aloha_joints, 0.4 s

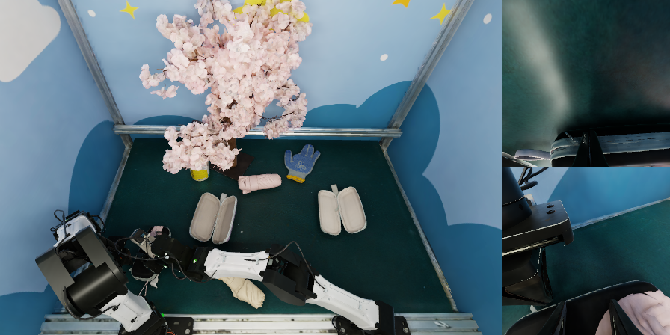R joints 78 154 123 6 8 3, 222 377 53, 39 81 -43, 91 -42 1, 43. L joints 43 92 51 -57 12 -37, 186 424 31, 4 -26 -96, 99 -14 8, 0. Camera -122 67 891, 63 -3 -78, -1 -100 3
[0.749, 1.599, 0.892, -0.994, 0.211, -0.652, 0.00, 1.369, 2.683, 2.151, 0.103, 0.145, 0.044, 0.47]

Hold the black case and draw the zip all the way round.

[0.809, 1.581, 0.861, -1.012, 0.226, -0.560, 0.00, 1.370, 2.701, 2.139, 0.053, 0.143, 0.049, 0.49]
